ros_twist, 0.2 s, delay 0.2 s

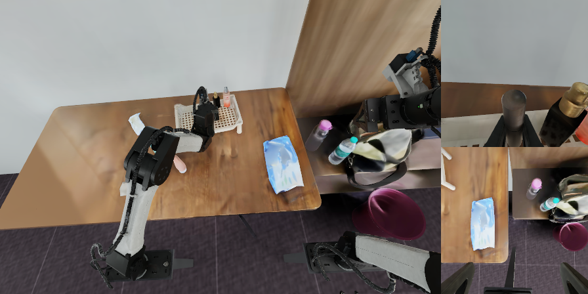R 272 -352 321, 48 1 -88, 0 -100 -1, 94. L 605 91 77, 98 5 -18, 5 -100 1, 18. Camera 0 1 700, 51 5 -86, -4 -100 -8

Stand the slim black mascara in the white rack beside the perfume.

right_twist: {linear: {x: 0.000, y: 0.000, z: 0.000}, angular: {x: 0.00, y: 0.00, z: 0.00}}
right_gripper: {position: 0.094}
left_twist: {linear: {x: 0.002, y: 0.000, z: 0.000}, angular: {x: 0.00, y: 0.00, z: 0.00}}
left_gripper: {position: 0.008}
